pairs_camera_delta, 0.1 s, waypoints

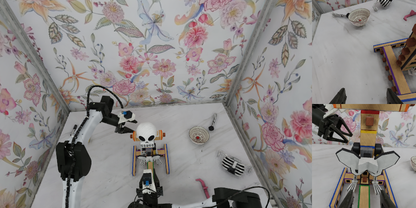R -27 291 696, -5 -65 76, 100 -9 -1, 35. L -116 121 865, 86 35 37, -9 82 -57, 55. Camera 866, -2 -70 -72

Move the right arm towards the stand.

R: position x=+1 y=-9 z=-9 rotation rx=+0.2 ry=-1.9 rz=+3.1 grip=-1 | L: position x=-68 y=+11 z=+40 rotation rx=+3.0 ry=-12.4 rz=+6.2 grip=+1
